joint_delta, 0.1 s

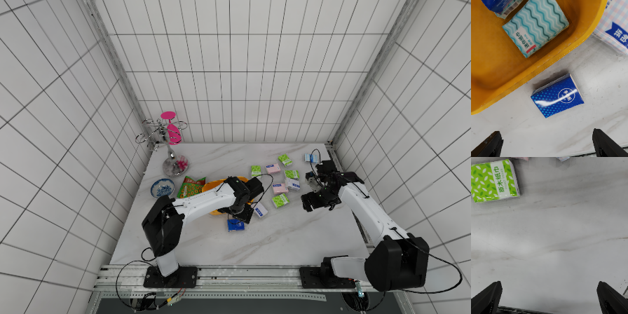R joints 5 76 62 -67 1 -9, 248 -285 141, 16 0 -99, 24 -97 4, 93. L joints -53 102 80 -67 -8 -31, 216 55 111, 12 5 -99, -37 -93 -10, 88. Camera -120 48 890, 65 1 -76, 0 -100 -1

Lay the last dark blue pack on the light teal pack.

L435445380607450196506
